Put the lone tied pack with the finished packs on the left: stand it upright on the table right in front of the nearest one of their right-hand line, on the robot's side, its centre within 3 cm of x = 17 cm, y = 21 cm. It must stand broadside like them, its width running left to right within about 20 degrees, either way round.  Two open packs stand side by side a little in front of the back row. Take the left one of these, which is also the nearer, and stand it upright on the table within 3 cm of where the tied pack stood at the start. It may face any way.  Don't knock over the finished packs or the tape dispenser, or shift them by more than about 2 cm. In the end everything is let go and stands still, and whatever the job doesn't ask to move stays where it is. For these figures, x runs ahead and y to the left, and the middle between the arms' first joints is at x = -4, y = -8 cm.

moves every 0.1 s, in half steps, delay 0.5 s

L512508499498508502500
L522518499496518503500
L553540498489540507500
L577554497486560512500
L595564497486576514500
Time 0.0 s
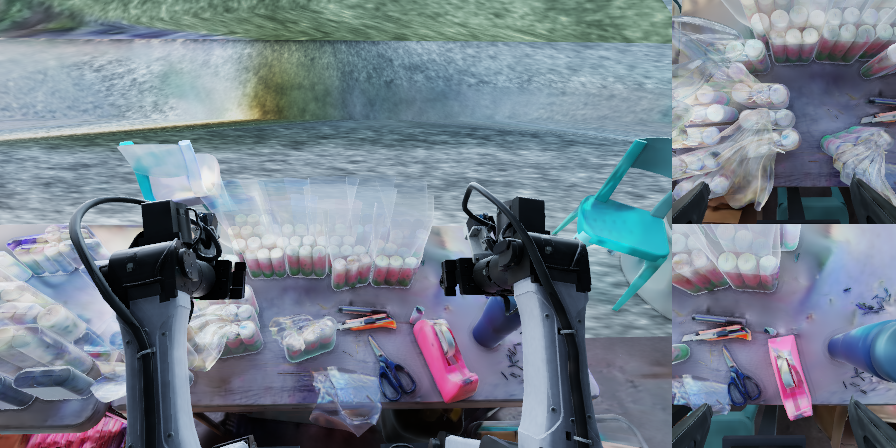C546 R567635339499590543600499504092 L444631334498587550600500503092

L599566496486582516500
L601570496486586516493
L601576500484588516493
L597584502482588516493
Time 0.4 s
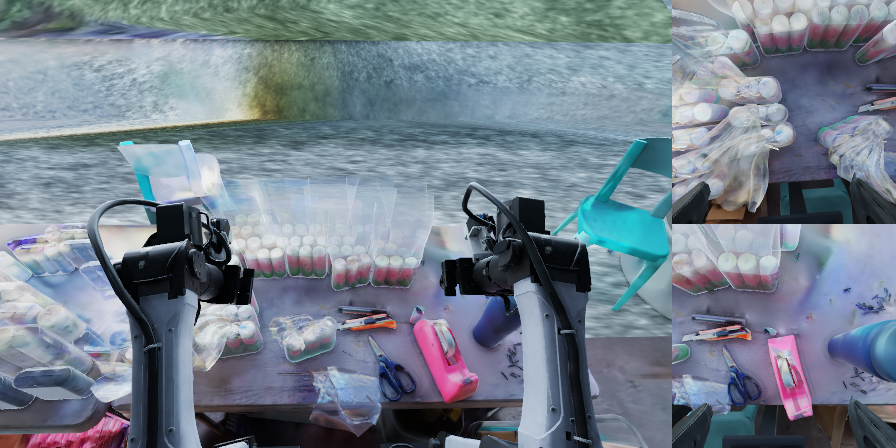C546 R567635339499590543600499504092 L448635334502589546600500496092

L593586501482588516500
L579582500484580514495
L566578500487574510500
L544558501491556507500
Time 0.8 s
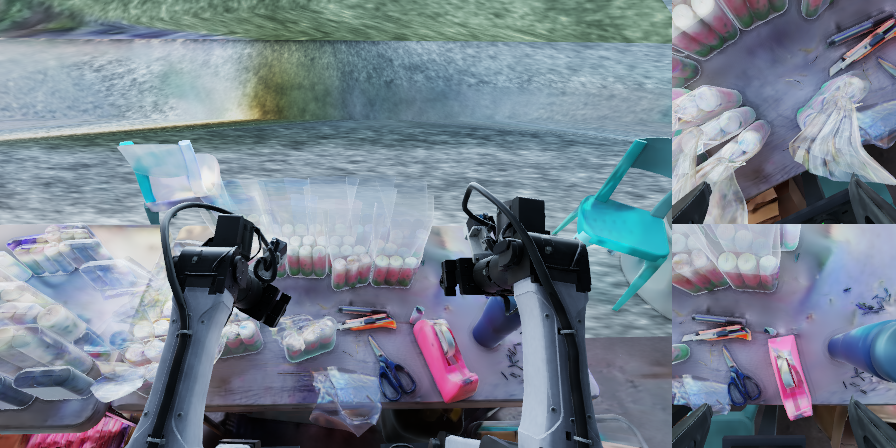C546 R567635339499590543600499504092 L465647332513594533590503456090

L530538502495542505500
L518518502500526502500
L512506503502516500500
L506504503502510498500
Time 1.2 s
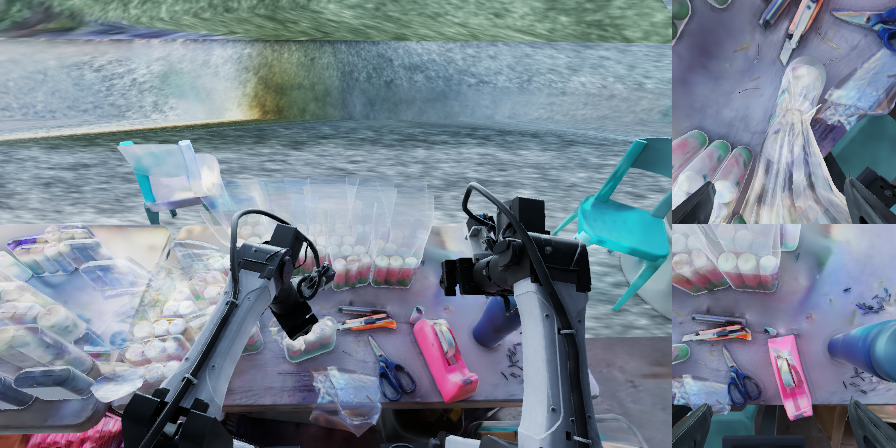C546 R567635339499590543600499504092 L482663332516598511557500418084

L506504503502506498500
L506502503
L506500503
L506500501
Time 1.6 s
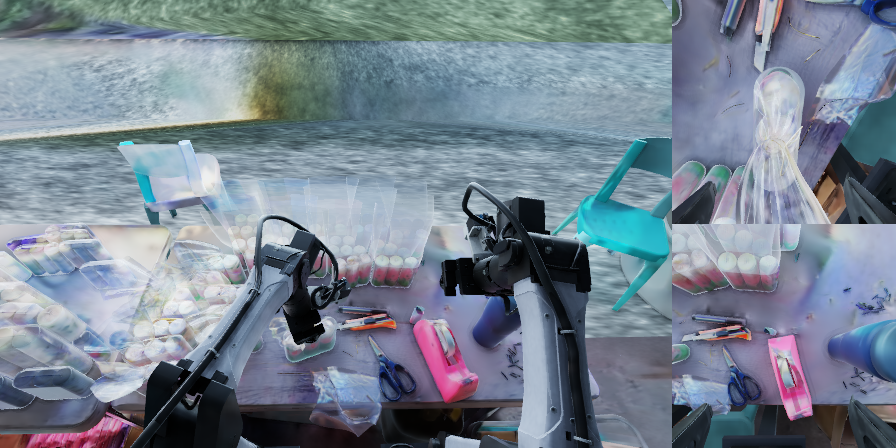C546 R567635339499590543600499504092 L486670332514599504540498408083

L504500500
hold
hold
hold
